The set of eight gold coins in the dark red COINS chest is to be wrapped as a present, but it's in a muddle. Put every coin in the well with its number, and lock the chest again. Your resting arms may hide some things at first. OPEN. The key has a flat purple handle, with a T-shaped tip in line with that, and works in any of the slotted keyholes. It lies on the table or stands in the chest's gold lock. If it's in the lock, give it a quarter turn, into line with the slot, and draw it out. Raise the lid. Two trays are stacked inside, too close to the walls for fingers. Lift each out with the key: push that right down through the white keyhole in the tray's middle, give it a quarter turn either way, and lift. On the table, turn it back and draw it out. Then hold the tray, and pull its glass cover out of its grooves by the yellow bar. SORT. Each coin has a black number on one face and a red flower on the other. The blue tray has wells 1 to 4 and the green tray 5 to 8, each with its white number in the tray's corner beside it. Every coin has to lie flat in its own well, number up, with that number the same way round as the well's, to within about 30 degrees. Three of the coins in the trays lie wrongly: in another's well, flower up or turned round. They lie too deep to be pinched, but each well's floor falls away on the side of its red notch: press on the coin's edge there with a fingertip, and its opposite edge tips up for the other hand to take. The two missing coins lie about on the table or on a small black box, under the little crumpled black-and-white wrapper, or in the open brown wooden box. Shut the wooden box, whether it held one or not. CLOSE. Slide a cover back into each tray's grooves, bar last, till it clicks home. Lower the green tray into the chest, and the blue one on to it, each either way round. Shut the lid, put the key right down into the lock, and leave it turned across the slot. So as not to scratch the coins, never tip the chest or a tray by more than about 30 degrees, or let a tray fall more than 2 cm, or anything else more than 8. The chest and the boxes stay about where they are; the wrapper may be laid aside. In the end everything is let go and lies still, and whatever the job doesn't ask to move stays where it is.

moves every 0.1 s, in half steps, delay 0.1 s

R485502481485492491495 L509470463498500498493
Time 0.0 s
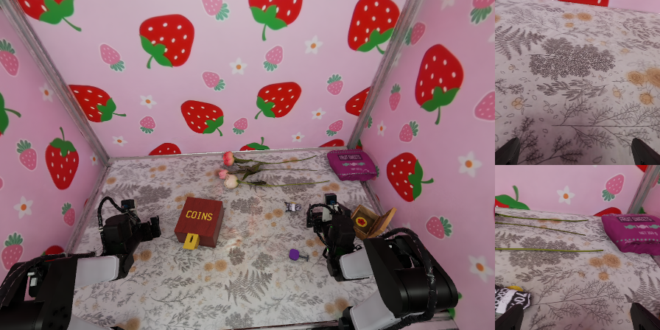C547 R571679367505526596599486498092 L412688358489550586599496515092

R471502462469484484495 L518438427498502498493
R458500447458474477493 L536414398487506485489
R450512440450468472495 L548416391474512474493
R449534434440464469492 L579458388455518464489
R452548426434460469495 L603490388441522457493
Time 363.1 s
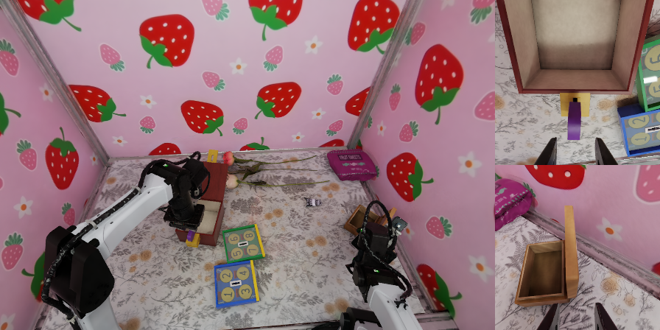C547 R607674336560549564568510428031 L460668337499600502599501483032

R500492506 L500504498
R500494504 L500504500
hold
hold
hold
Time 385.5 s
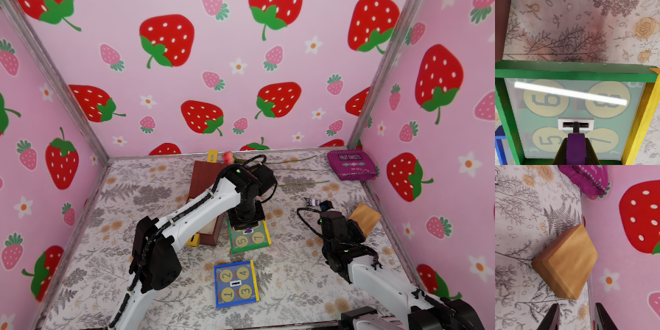C547 R590678346559547565563423499032 L505672342505600507598494520012

L481486481493500508490
L483478487498500502490
L476476498500510502490
L463468507502520500490
L453470514504546502490
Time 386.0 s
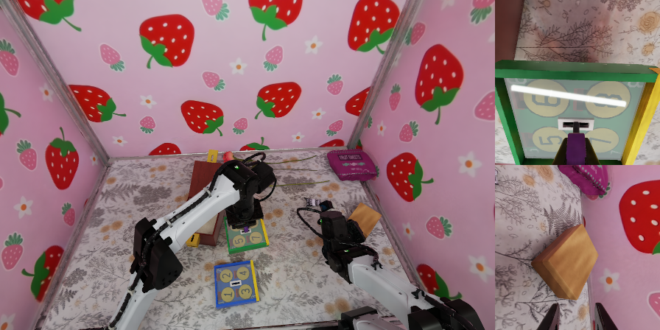C547 R590678346559547565563423499032 L502670340502600504598497517012

L442476524506566502490
L438486527504582504490
L440498525501592508490
L446504526501598508490
L446506522501600508490
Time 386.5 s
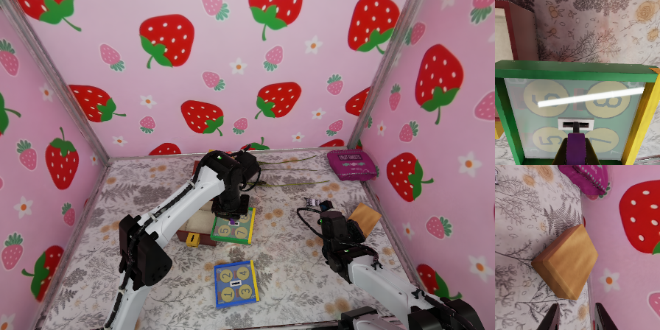C547 R590678346559547565563423499032 L492666346504600505597498475012

L442506518499602508490
L442500520499602508490
L444496524502602506490
L444496522502602504490
L442496522502602504490
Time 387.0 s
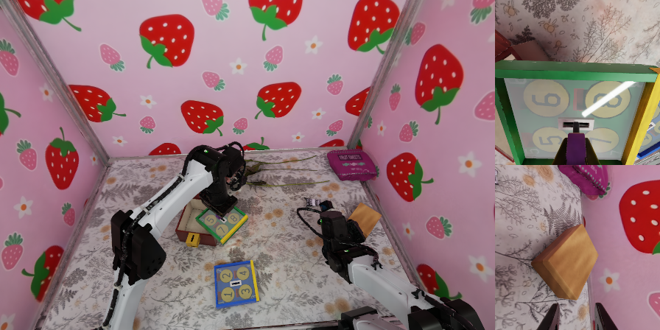C547 R590678346559547565563423499032 L482667351503600503568500426012

L440496519502602504490
L442498520502602504490
L442500520502602504490
L444500520502600504490
L444502522502596502490
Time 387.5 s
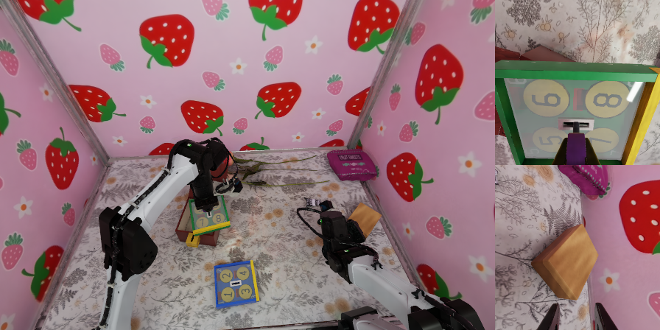C547 R590678346559547565563423499032 L470667356502600501511501401012

L454512519498570502490
L463526517494546504490
L479524510494526502490
L492524505494516502490
L498524502494510502490
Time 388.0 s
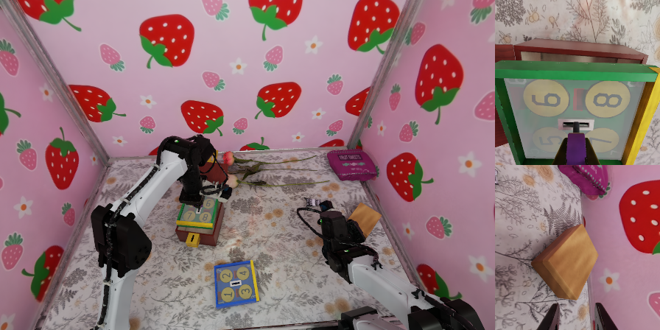C547 R590678346559547565563423499032 L464667358502600501489501401012

L500524502494506502490
L500524502494504502490
L500524502494502502490
L500524502494502502490
L500520502
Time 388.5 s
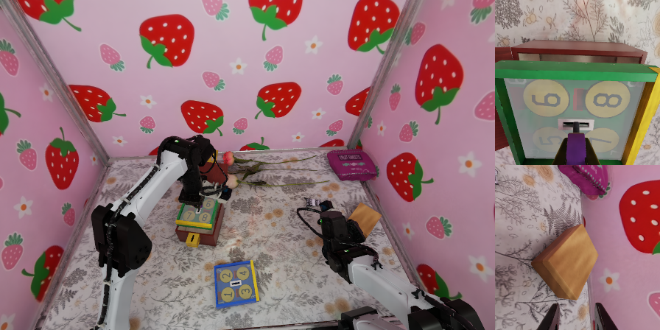C547 R590678346559547565563423499032 L464668358501600499486500401012

L500514502
L500504500
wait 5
L498504498
L494510500
L494516500
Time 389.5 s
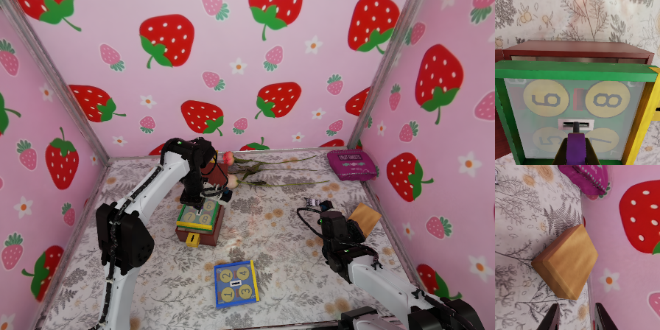C547 R590678346559547565563423499032 L463672358500600497486497401012

L496512500
L500508500
L502504500
L500502500
L500500500506500498490
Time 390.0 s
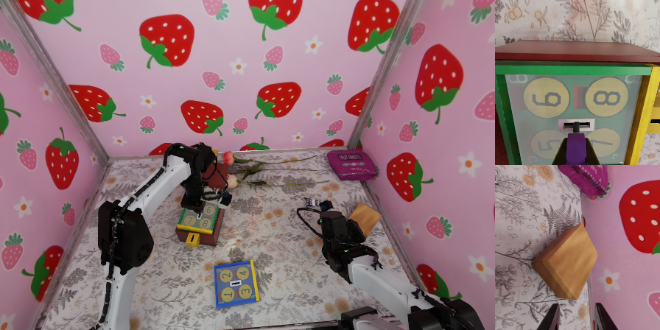C547 R590678346559547565563423499032 L463677358500600496486496401012

L500494500506500498490
L500500500
L498502500
L498496500
L498490500
